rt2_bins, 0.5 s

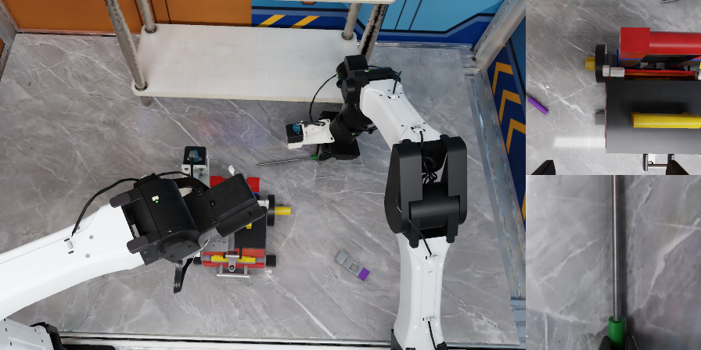R 433 -177 15, -5 31 -95, 99 16 0, 11. L 205 50 189, 40 0 -91, 0 -100 0, 73. Camera -43 -40 890, 43 -1 -90, 2 -100 2

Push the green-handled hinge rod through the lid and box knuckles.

0 120 125 154 129 128 126 255 120 113 123 122 90 114 59
